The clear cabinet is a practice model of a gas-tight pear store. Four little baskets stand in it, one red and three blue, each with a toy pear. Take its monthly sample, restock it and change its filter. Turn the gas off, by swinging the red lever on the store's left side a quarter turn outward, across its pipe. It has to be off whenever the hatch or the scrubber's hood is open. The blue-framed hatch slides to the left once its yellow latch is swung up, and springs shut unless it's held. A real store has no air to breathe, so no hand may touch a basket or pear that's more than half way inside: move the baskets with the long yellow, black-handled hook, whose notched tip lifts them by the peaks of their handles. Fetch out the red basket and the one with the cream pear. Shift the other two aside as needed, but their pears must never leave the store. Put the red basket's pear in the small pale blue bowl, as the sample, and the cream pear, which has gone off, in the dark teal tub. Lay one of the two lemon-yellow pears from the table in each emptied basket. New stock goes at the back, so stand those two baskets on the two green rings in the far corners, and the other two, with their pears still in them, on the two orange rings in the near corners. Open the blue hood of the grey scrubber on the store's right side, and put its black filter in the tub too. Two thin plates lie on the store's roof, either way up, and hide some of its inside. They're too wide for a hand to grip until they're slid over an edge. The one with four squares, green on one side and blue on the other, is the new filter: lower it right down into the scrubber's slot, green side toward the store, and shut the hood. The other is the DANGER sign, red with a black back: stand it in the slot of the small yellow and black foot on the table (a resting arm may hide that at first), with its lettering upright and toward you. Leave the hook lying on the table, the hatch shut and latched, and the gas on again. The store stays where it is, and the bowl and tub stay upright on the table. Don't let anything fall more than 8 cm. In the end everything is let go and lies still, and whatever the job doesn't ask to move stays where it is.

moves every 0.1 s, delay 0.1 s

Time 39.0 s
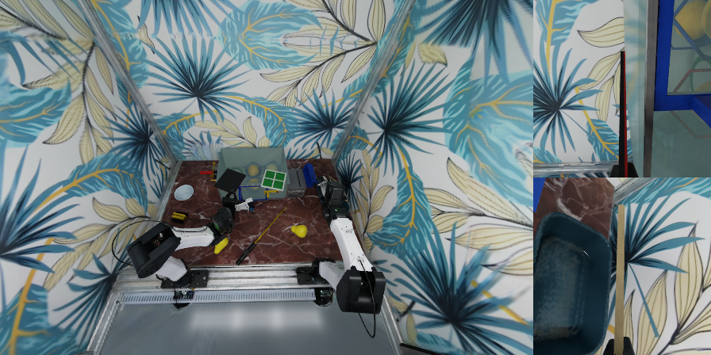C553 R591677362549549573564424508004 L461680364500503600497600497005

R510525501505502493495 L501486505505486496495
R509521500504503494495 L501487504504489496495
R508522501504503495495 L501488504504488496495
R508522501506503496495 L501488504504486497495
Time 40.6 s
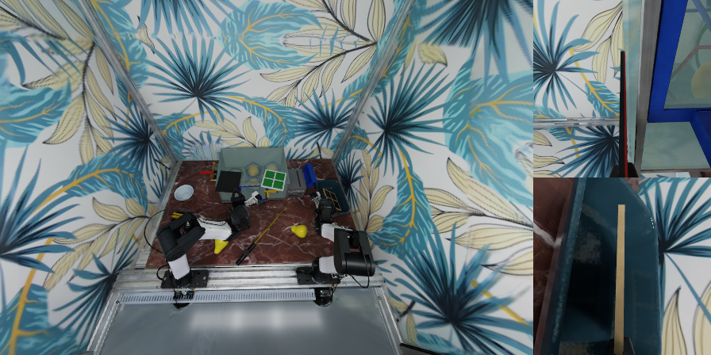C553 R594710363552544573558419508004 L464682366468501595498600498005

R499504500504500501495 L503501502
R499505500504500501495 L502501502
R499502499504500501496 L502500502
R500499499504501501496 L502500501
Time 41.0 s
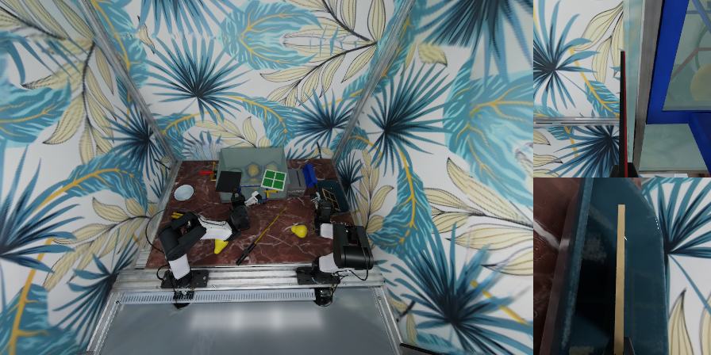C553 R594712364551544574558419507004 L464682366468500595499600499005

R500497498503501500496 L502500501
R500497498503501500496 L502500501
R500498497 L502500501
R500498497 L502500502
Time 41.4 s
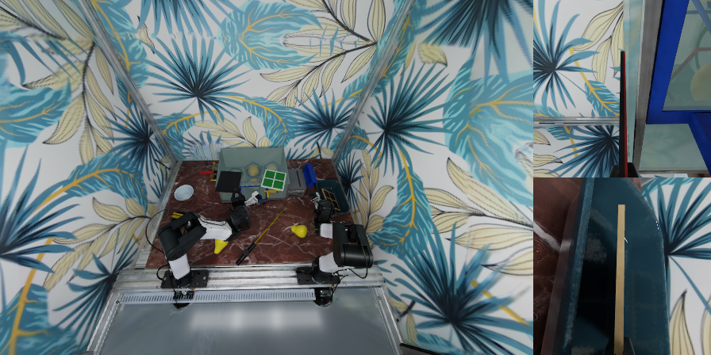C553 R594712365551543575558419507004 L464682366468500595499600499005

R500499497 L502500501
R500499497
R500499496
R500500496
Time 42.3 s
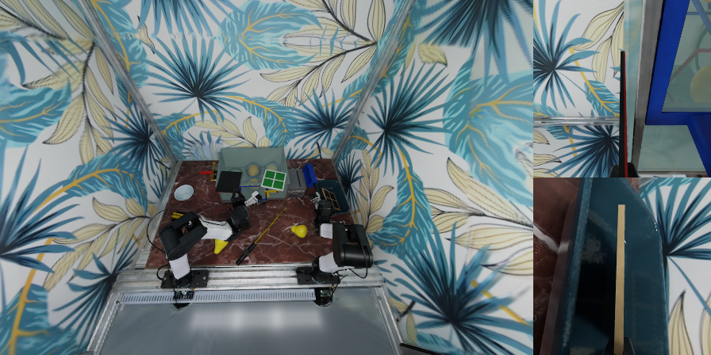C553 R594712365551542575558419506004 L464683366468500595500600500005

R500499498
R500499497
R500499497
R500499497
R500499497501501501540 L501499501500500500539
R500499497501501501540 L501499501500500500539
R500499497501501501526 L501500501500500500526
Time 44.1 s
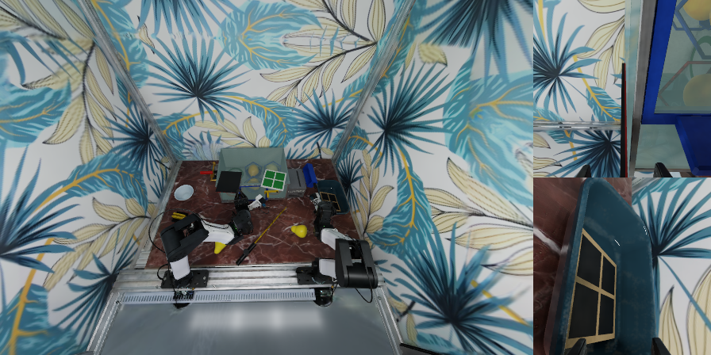C553 R591705360550541577560420504043 L469683362473500596501600500043

R486477481498503506500 L485496482500506501500
R486475490501504512500 L486492487501511499500
R487480496500504518500 L487494492501516499500
R484480499501504523500 L485495494501520500500
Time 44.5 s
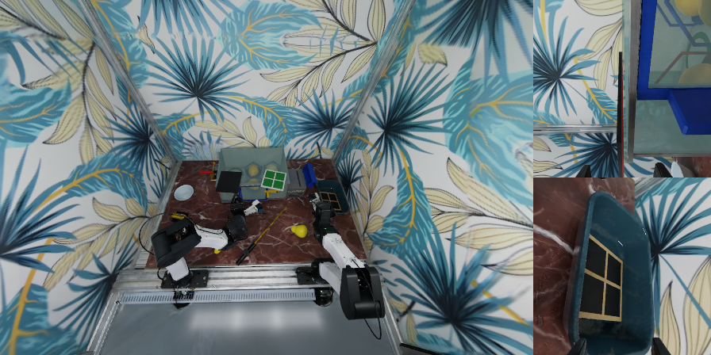C553 R585699355546546576567426504043 L466683356480501598499600499043

R480477501503503526500 L485494496501522499500
R476476502504502528500 L487495496501523499500
R475477502504502529500 L490496495500524499500
R474476502504501529500 L492499495500525500500
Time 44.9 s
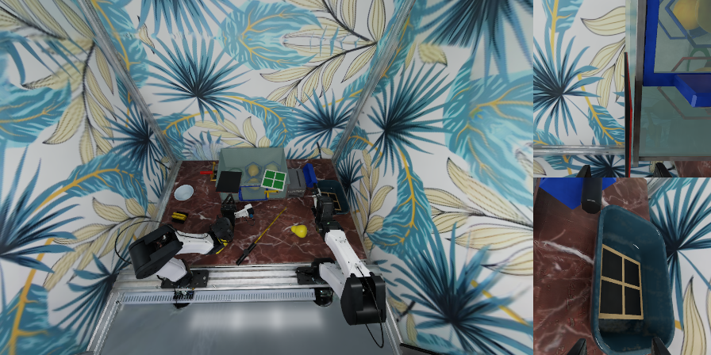C553 R580694355536556574583444502043 L459681355498500600500600500043

R474475502505501529500 L493501494499526501500
R473473503506501530500 L493504494499526502500
R474472503506501530500 L494505493499527502500
R474470504506501530500 L494506493498528502500
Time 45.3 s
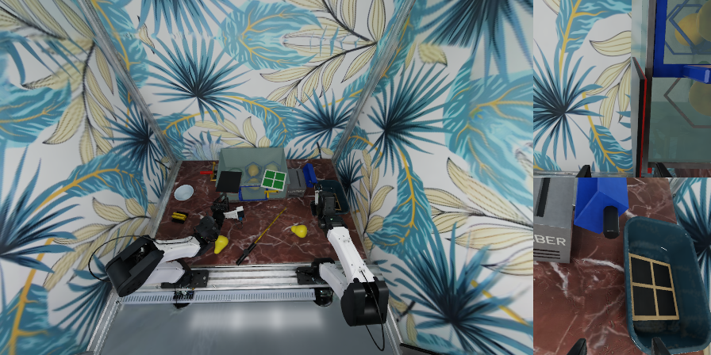C553 R573689355521564574595470499043 L453679355518498598501600502043

R474469504506501529500 L494508493498528502500
R475468505507502529500 L495507493498529502500
R475468505507502529500 L496509493497530502500
R475469505507502530500 L495509493497531502500
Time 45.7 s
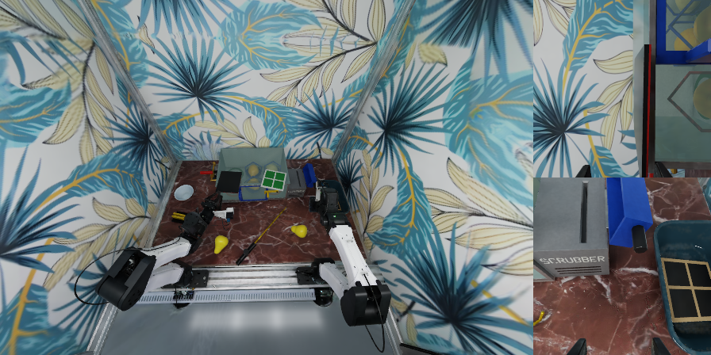C553 R566684356504566575600498497043 L446679357537498593500600503043

R475469506507501530500 L496507492498531501500
R475471506508501529500 L497504493498532501500
R475472506508501529500 L497497494501532500500
R475475507509501529500 L495492493502531500500
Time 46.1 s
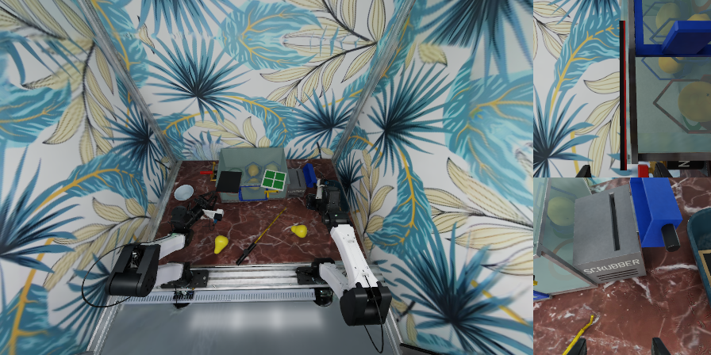C553 R559681356487565575596526494043 L440682359558502582499600498043

R475477509510502529500 L494494492502530500500
R476482509510502529500 L493496491502530500500
R476485509510502529500 L490498492501529500500
R475483510511501529500 L495499490500522500500
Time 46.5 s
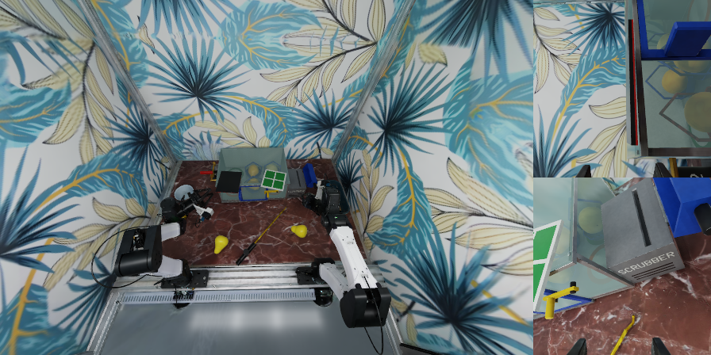C553 R552681356472559576585552491043 L435681361576500565500600500043

R475480510512501530500 L501498488500515500500
R474478511513501530500 L505499487500509500500
R474476511514501529500 L502501492499504500500
R474474511514501529500 L500502495
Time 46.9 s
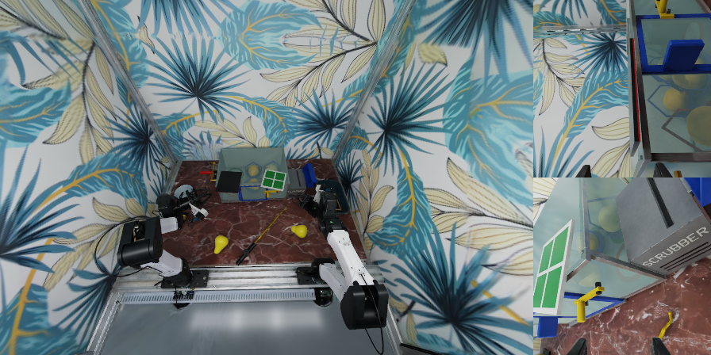C553 R546685357460549578566574487043 L434680359585499553499600502043

R475473511515502529500 L499502497
R476472511515502530500 L499502498
R476473511514502530500 L499502498
R479472511514502528500 L499502498
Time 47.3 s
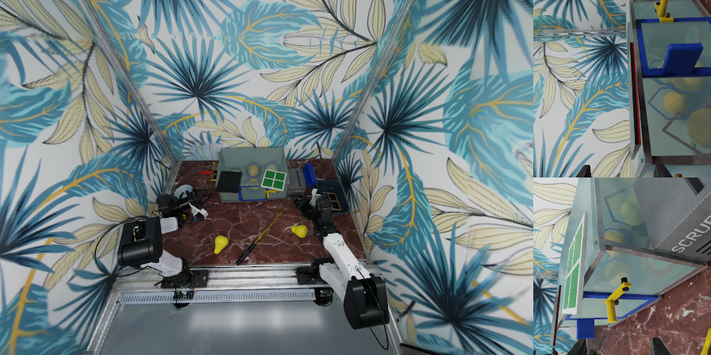C553 R538687357451535580543590487043 L435680359586499552499600502043

R482469510515503526500 L498502498
R486467510515503522500 L498502498
R492466509514503516500 L499502498
R495467508514504513500 L498502498
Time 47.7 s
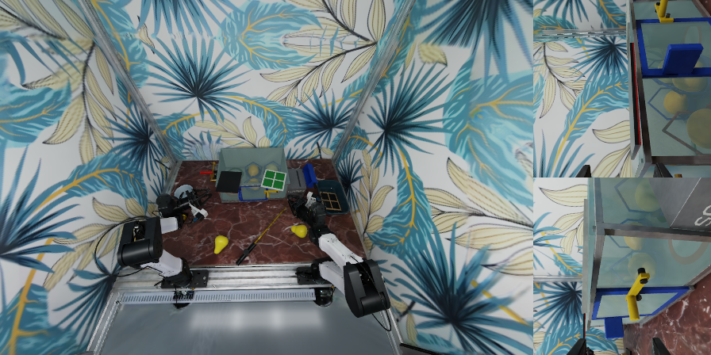C553 R532688358445522581521597487043 L435680359586499552499600502043

R495470506513504513500 L498502498
R493477505512503513500 L498502498
R493479505511503513500 L498502498
R495477505511503512500 L498502498
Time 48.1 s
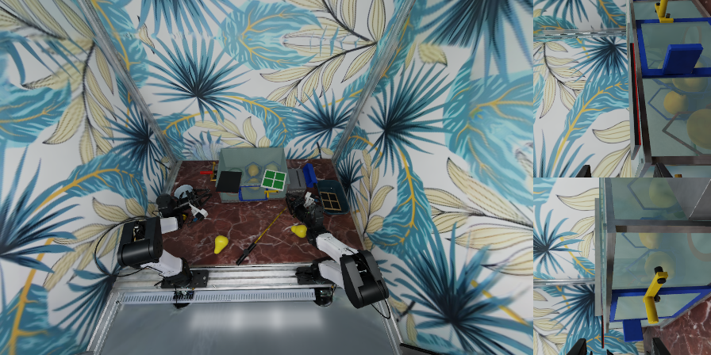C553 R529687359445514582509599489043 L435680359586499552499600502043

R497473504512503509500 L498502498
R500472503512503506500 L499502498
R501475502511503504500 L500501498
R502479502509502502500 L500501498
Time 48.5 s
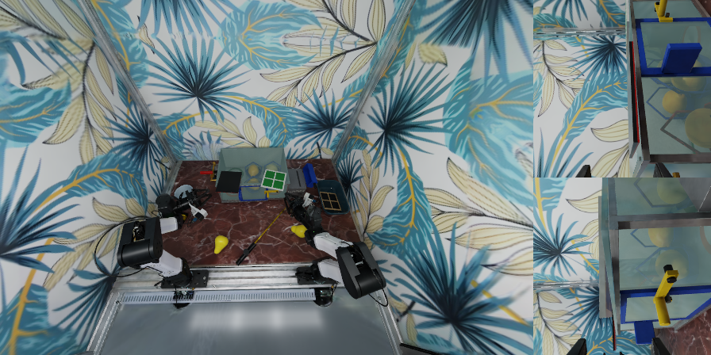C553 R528685360445507583501600492043 L434680359585500552500600501043

R501483501508502501500 L500501498
R501484501507502501500 L500502498
R501484501507502501500 L500501498
R501484501508501500500 L500501498
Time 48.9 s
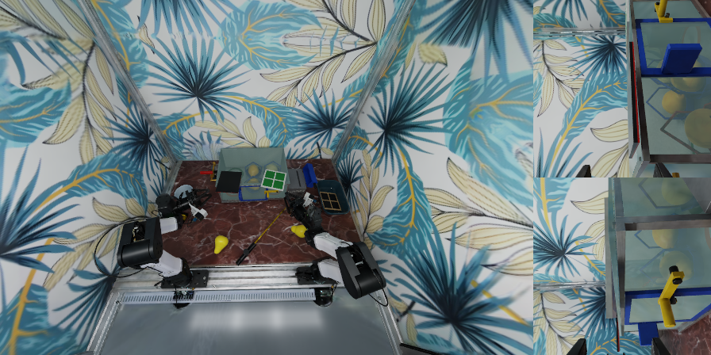C553 R528685360446506584500600493043 L434680359585500552500600501043

R501484501508501500500 L500501498
R501484501508501500500 L500501498
R500484501507501500500 L500501498
R501485501507501500500
R501485501507501500500
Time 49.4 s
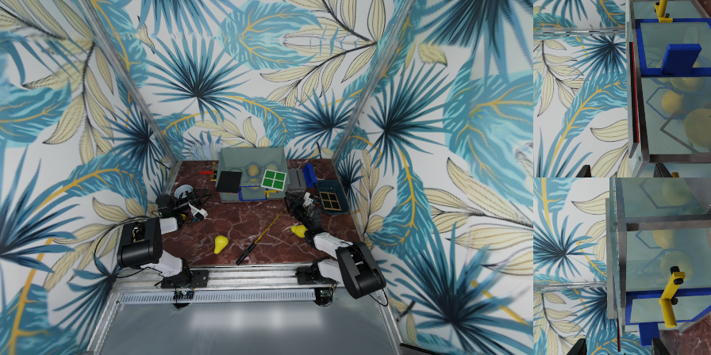C553 R528684360446506584500600493043 L434680359585500552500600501043

R501485501507501500500
R500485501507501500500
R500485501507501500500
R500486501507501500500
R501486501507501500500
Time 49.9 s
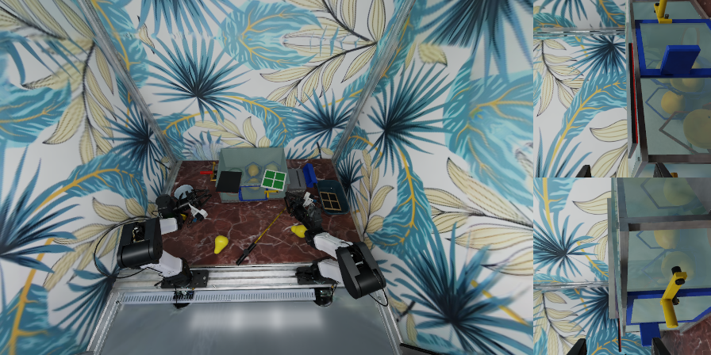C553 R528684360446505584499600494043 L434680358585500552500600500043

R501487501506501500500
R501488501506501500500
R500489501506501500500
R500489501506501500500
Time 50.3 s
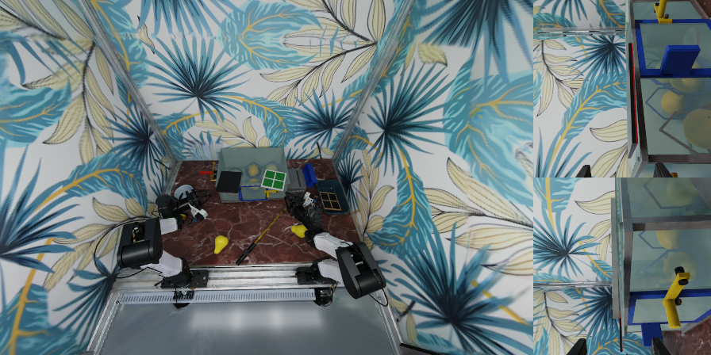C553 R528683360446504584499600495043 L434680358585500552500600500043

R501489501505501500500
R501490501505501499500
R501491501505501499500
R501491501505501499500
R501490501505501499500
R501490501505501499500
R501490501505501499500
R501490501505501499500
R501491501505501499500
R501491501505501499500
R500491500504501500500
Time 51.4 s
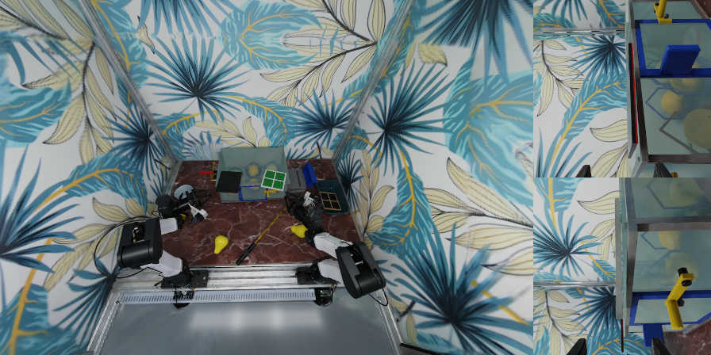C553 R528683360446503584499600496043 L434680358585500552500600500043

R500492500503501500500
R500493500503501500500
R500493500503501500500
R500494500
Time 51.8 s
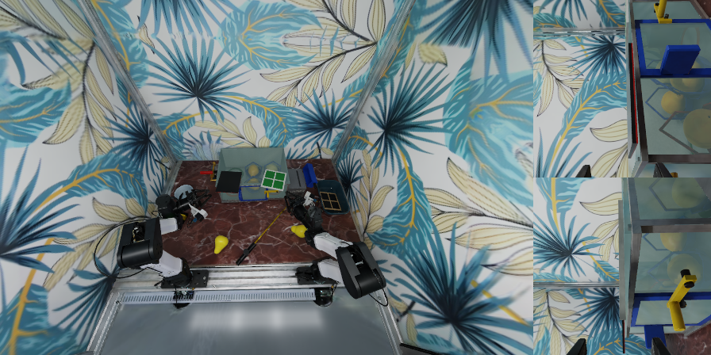C553 R529682360447502584499600497043 L434680358585500552500600500043

R500494500
R499494500
R499494500503500500500
R494489510506500500500 L509503510501498500500
R490485518508500499500 L515505517501497500500
R487482524510500499500 L519506522502496501500
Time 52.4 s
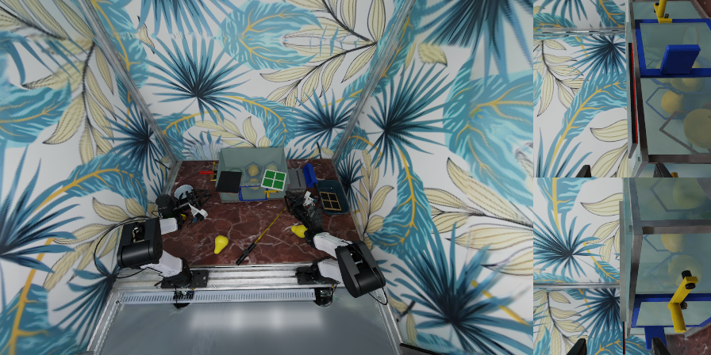C553 R528683361447502585499600497043 L435680359585500552500600500043

R489476522511501500500 L515505524502495501500
R492482517509501500500 L511501521502495501500
R494490512505501500500 L509500517501497500500
R494496510 L509501514
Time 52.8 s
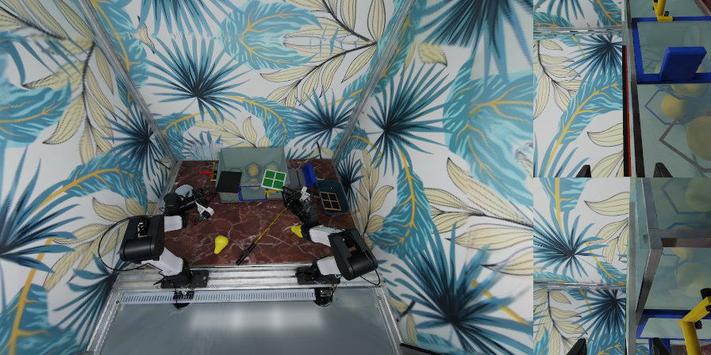C553 R525681367446499584500600501043 L440682363585500553499600501043

R494498509501500500500 L509501512500499499500
R494497509 L509501511499500499500
R495497509501500501500 L509500510
R494498508 L508499510
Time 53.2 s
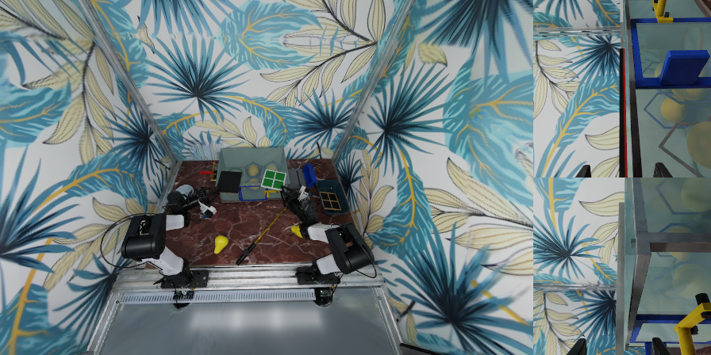C553 R523683369446501584500600499043 L443682364585500553499600501043

R494498507500500501500 L508500509499500499500
R495495506 L506500509
R497493505 L504500509
R498494505 L502501508
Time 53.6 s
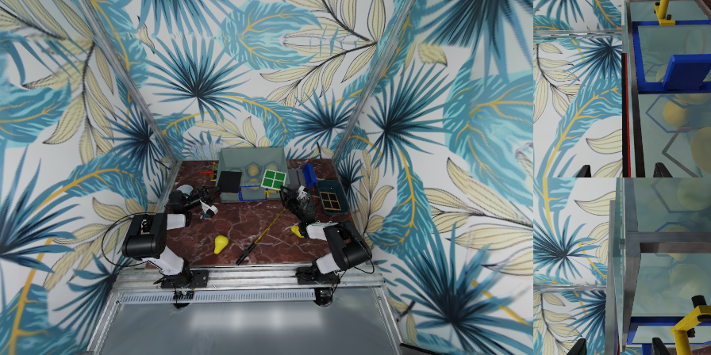C553 R522684370446502584501600498043 L445682364586500552499600501043

R498495504 L502501508
R498495504 L502501508
R498496504 L502501508
R498496504 L502501508
R498495504 L502501508
R498495504 L502501507
R498495504 L502501507
R498496504 L502501507
R498496504 L502501507
R498497503 L502501507
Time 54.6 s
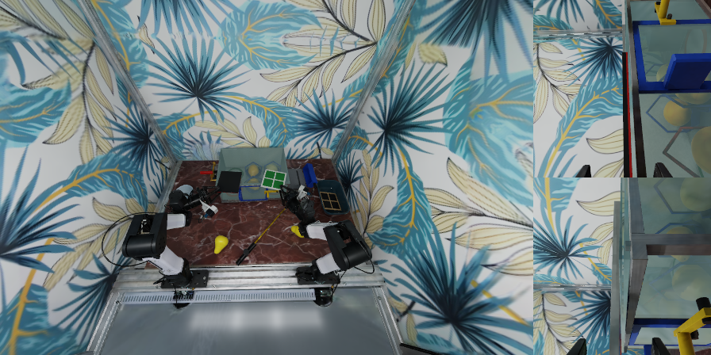C553 R522683370446501584500600499043 L445682365586500552499600501043

R498498502 L502501506
R498498502 L501501504
R499498502 L500500502
R499498502 L500500502
